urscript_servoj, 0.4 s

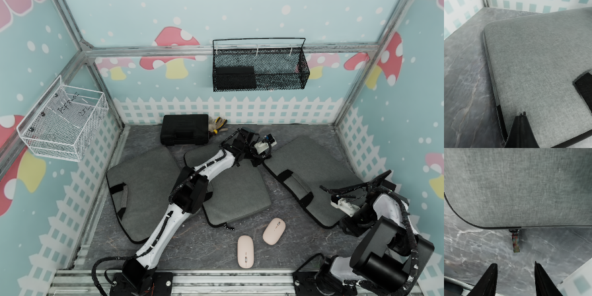R joints -38 78 46 -56 -2 -70, 170 -432 52, 4 0 -100, 53 -85 2, 37. L joints -37 157 137 -17 32 22, 498 -175 51, 22 -82 -52, -96 -26 0, 0. Camera -124 36 886, 63 0 -78, 0 -100 0
servoj([-0.6587, 1.3677, 0.8024, -0.9814, -0.0331, -1.2290]) # right
rq_move(154) # right
servoj([-0.6502, 2.7472, 2.3897, -0.2977, 0.5564, 0.3868]) # left
rq_move(255) # left

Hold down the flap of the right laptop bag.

servoj([-0.6411, 1.4249, 0.7364, -0.8787, -0.0034, -1.2075]) # right
servoj([-0.6554, 2.7964, 2.3918, -0.3253, 0.5401, 0.3822]) # left
